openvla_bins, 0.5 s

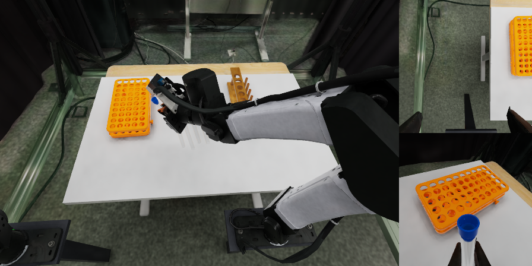R -104 -68 567, -73 -16 67, 49 -81 34, 12. L -482 -120 372, -4 14 99, 100 -6 5, 92. Camera 551, 3 -56 -83

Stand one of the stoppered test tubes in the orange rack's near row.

100 116 107 137 70 148 0 128 128 128 128 128 128 255
